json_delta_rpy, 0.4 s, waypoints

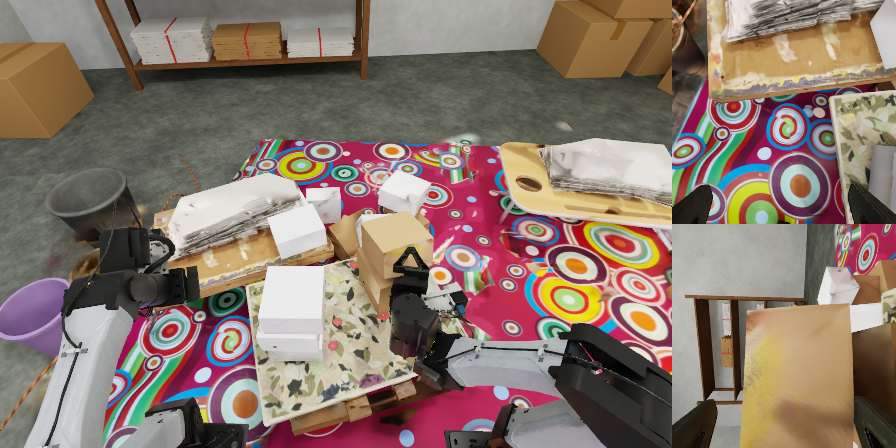R 307 -133 427, 99 -15 -4, -4 -4 -100, 91. L 243 364 424, 55 13 -82, 22 -98 0, 92. Camera -128 1 1026, 68 3 -73, 3 -100 -2

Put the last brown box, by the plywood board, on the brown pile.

{"right": {"position": {"x": -0.7, "y": -0.3, "z": -13.2}, "rotation": {"roll": 0.2, "pitch": -0.2, "yaw": 0.0}, "grip": 1.00}, "left": {"position": {"x": -0.2, "y": 0.0, "z": -0.1}, "rotation": {"roll": 0.0, "pitch": 0.1, "yaw": 0.0}}}
